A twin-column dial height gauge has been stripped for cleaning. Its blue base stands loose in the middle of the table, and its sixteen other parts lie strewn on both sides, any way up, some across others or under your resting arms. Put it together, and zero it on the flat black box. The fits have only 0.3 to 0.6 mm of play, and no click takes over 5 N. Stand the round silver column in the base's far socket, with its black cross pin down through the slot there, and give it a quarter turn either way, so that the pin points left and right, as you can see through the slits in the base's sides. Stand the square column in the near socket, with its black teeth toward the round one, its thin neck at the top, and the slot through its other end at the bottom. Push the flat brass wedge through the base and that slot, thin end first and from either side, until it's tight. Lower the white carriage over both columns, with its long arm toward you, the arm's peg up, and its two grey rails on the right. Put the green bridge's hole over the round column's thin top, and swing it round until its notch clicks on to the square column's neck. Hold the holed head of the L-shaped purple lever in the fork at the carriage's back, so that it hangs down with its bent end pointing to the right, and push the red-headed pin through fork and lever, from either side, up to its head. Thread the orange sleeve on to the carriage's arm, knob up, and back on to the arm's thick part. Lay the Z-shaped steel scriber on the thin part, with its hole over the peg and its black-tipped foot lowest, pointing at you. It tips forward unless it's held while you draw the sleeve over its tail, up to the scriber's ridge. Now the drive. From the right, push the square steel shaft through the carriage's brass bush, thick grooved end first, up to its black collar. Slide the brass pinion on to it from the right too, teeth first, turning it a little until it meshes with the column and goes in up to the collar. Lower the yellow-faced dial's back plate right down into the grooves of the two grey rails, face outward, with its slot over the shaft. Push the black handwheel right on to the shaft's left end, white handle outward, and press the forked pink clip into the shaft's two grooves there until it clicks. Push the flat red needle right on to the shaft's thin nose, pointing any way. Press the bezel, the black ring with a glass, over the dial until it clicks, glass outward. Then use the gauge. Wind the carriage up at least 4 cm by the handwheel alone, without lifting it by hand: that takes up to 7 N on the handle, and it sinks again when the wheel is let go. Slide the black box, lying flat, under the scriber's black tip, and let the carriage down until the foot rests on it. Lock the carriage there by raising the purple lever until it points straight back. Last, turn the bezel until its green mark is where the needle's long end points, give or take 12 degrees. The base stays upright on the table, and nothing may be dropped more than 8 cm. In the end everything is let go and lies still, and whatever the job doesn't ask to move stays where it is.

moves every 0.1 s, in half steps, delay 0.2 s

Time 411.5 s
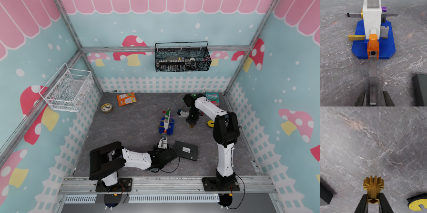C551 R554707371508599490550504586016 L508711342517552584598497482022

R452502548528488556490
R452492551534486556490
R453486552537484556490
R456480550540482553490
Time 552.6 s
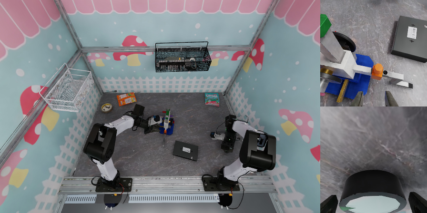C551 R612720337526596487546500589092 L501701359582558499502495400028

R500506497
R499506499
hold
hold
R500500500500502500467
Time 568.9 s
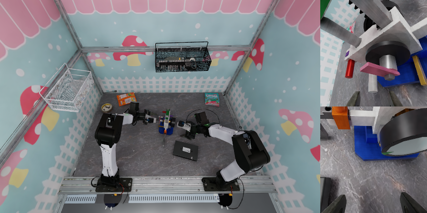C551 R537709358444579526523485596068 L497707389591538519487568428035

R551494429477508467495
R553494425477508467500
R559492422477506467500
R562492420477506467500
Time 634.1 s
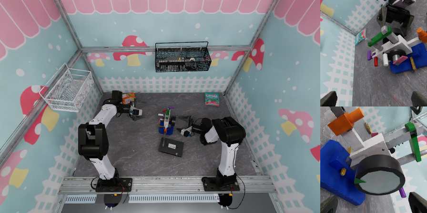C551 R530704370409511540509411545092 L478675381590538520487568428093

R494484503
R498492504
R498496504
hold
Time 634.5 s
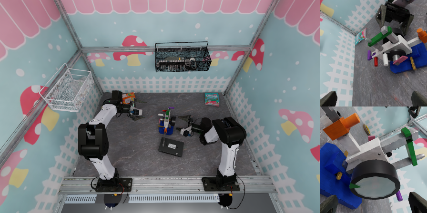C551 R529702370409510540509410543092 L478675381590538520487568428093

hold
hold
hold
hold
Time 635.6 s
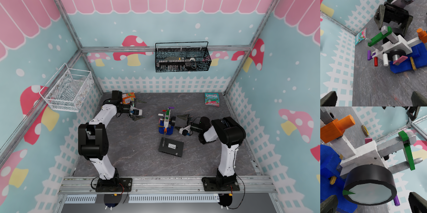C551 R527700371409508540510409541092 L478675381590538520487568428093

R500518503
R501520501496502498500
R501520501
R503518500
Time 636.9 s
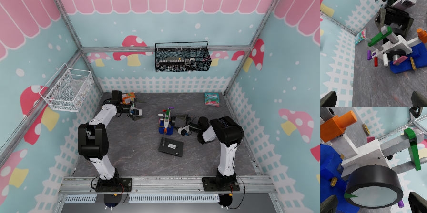C551 R525702371409510540509410543092 L478675381590538520487568428093

R481496509
R484496509
R490498507
R496498504
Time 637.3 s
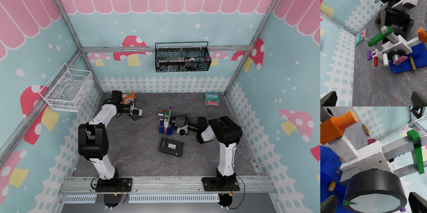C551 R523703372409509540509410542092 L478675381590538520487568428093

R498498504
R497498503
R497498503
hold
hold
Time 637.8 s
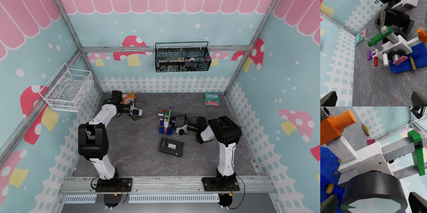C551 R523702373409509540509410542092 L478675381590538520487568428093

hold
hold
R500502500499500499467
R500502500499500499467
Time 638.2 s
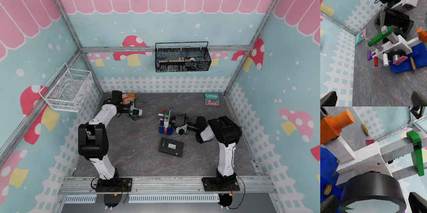C551 R522702373409509540509410542092 L478675381590538520487568428093

R500500500500500500481
R500500500500500500488
R500500500500500500488
R500500500500500500488
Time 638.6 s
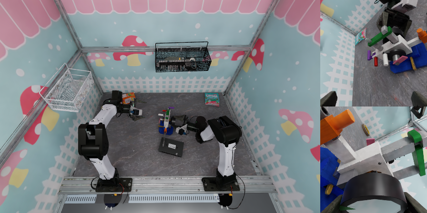C551 R522702373409509540509410542073 L478675381590538520487568428093

R500500500489500503490
R499500501477500502490
R500500503469500505490
R501500501459502506490
R501500501455502507490
R501502501453502506490
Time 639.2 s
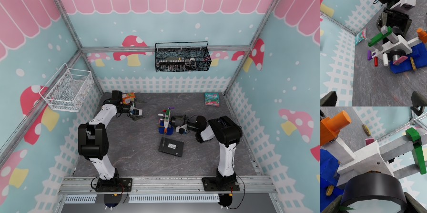C551 R522702373409511539511414550073 L478675381590538520487568428093

R501502501453500506490
R501502501452500507490
R501502501452502507490
R500502500452502507490
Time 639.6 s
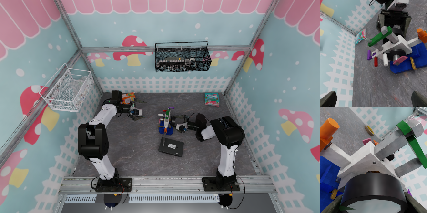C551 R522701373408516536513425565073 L478675381590538520487568428093

R500502500452502507490
R500502500452502507490
R501502499452502507490
R501502499453502506490
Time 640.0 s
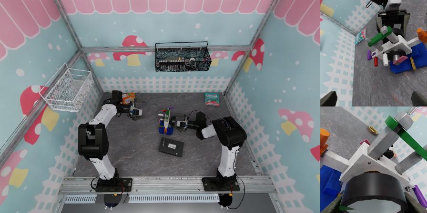C551 R522700373407519532515440578073 L478675381590538520487568428093

R501500499452502504490
R501502499452502504490
R501502499450504506490
R501502499452504507490
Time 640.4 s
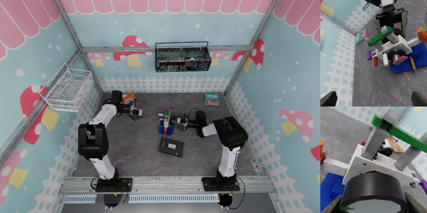C551 R522700373407523528516457589073 L478675381590538520487568428093

R500500497453504506490
R500500497453502506490
R500500497452502504490
R500500497452502504490
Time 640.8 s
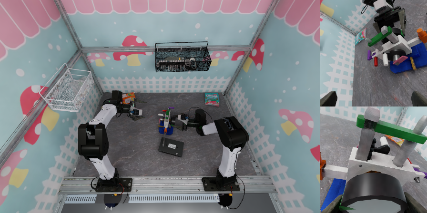C551 R522699374406525524517475595073 L478675381590538520487568428093

R500500497453502506490
R502500496453502506490
R502500496453502506490
R501500499453502506490
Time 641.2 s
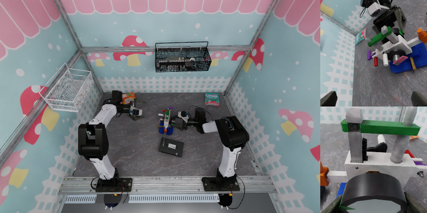C551 R522698374405526519518493598073 L478675381590538520487568428093

R501500499455502504490
R500500497456502506490
R500500497467500506490
R501500499479500504490
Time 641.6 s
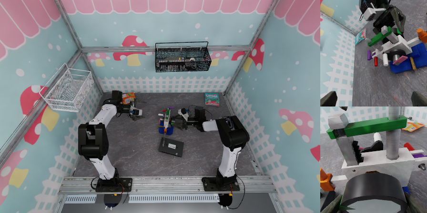C551 R523698375405528514519516597073 L478675381590538520487568428093

R501500499489500503490
R500500497494498503490
hold
R501500499497498503521
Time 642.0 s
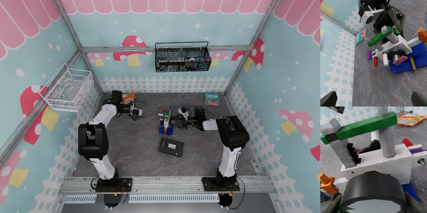C551 R523698375405528513520523595073 L478675381590538520487568428093

R501500499497498503521
R501500499499498501516
hold
R500494500
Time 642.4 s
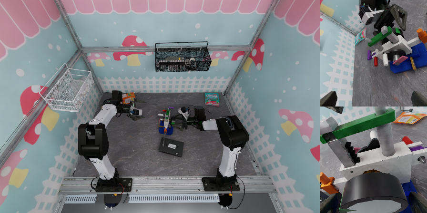C551 R523698375405528512520526594092 L478675381590538520487568428093

R500496500
R514494498
R526492498
R531490495
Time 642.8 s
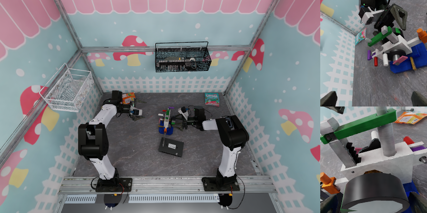C551 R522698375405528511519526595092 L478675381590538520487568428093

R527488497
R521484494
R517480492506498500500
R520476492507498502500
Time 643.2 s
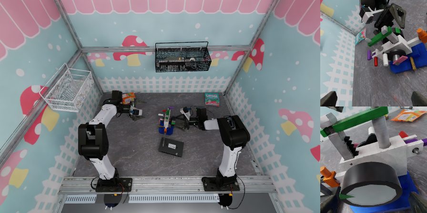C551 R526699375405528511519529594092 L478675381590538520487568428093

R523474492508500500500
R523474492508500500500
R519476491508498500500
R513480490506498500500
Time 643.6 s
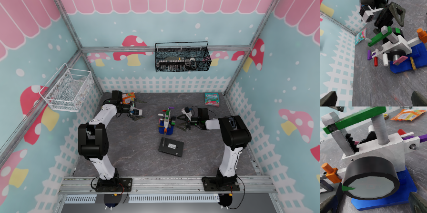C551 R529698375405528511519528594092 L478675381590538520487568428093

R509482492506498500500
R504482493506498500500
R504480496508500500500
R504478499508500500500
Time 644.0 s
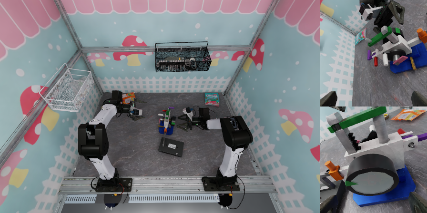C551 R530698374405528510518529594092 L478675381590538520487568428093

R504478499508500500500
R504482499508500500500
R503490497
hold
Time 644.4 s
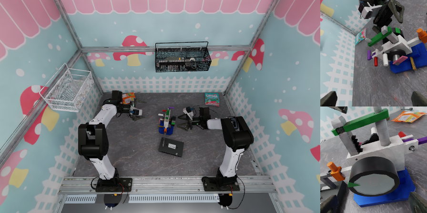C551 R531696374404527511518526595092 L478675381590538520487568428093

R502504496
R502506496
R500506497
R500504497
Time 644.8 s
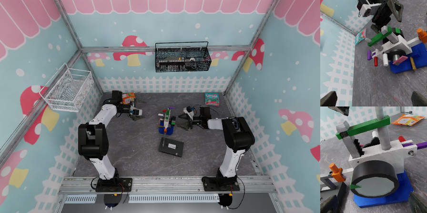C551 R531695374404527511518525595092 L478675381590538520487568428093

hold
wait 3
R535472500499500499500
R574446499497500497500
R596412491
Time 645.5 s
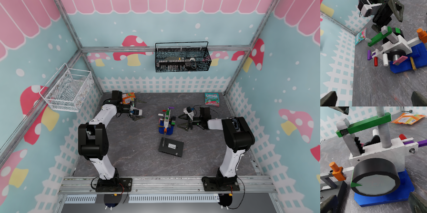C551 R531696373405528511518526595092 L478675381590538520487568428093

R597392480500498503500
R556428463496494504500
R520472460490492504500
R499502467486492502500
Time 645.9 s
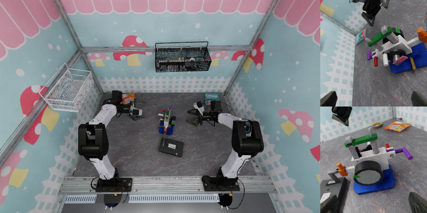C551 R548680375405528517523520595092 L478675381590538520487568428093

R492504480489494503500
R492500488493494501500
R493498496496496501500
R493498498
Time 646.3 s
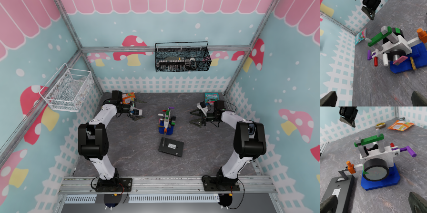C551 R549681371405528513521525595092 L478675381590538520487568428093

R494500500
R496502501
R497504503
R498504504
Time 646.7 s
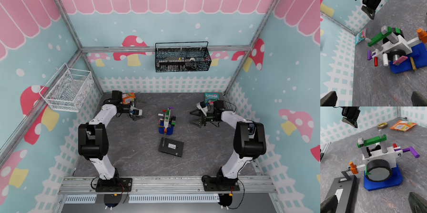C551 R548680371405528512519525595092 L478675381590538520487568428093

R500506503
R500504503
hold
hold
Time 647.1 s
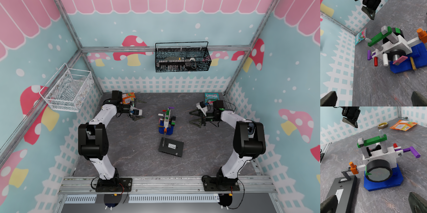C551 R548680371405528512519526595092 L478675381590538520487568428093

hold
hold
hold
hold
hold
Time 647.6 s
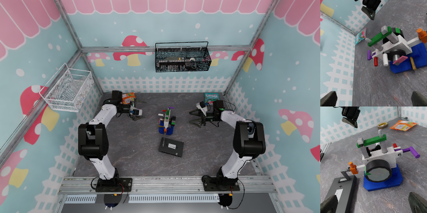C551 R548680371405527512519525595092 L478675381590538520487568428093

hold
hold
hold
hold
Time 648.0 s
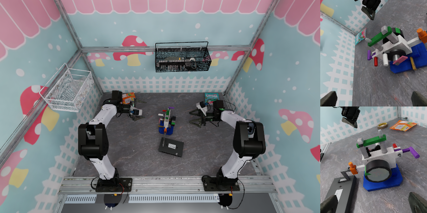C551 R548680371405527512519525595092 L478675381590538520487568428093

hold
hold
hold
hold
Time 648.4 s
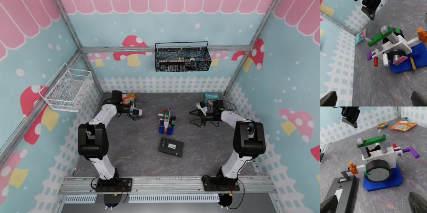C551 R548680371405527512519525595092 L478675381590538520487568428093

done
